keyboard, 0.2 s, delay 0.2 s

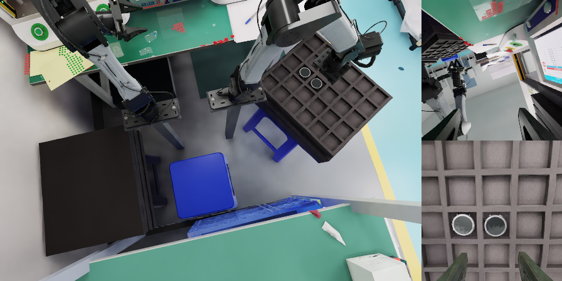R 395 799 423, 19 96 20, 66 2 -75, 57. L -251 647 545, 90 32 31, -20 -33 92, 66. Camera 799, -4 98 21, 100 4 0

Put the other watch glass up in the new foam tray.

L> x1
